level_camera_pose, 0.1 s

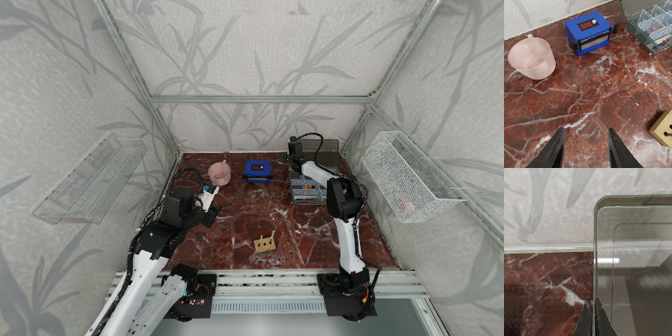R 214 691 672, 2 54 84, 100 0 -2, 2. L -147 573 283, 39 64 66, 86 1 -51, 40. Camera 798, -1 77 63, 100 1 0
R554673418502554584600500498002 L463643321539564566586501449040

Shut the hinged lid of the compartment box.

R554669417503541591600501497000
